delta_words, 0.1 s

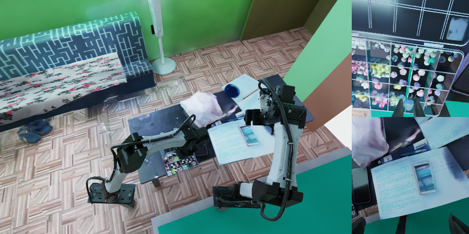R 342 683 410, 0 88 47, 100 0 -1, 92. L 38 935 338, -2 100 1, 89 1 46, 10. Camera 993, -1 85 52, 100 1 0

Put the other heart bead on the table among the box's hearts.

R right 0 L right 21 up 3 near 8 tipnear 1 ccw 5 tipright 1 close 10
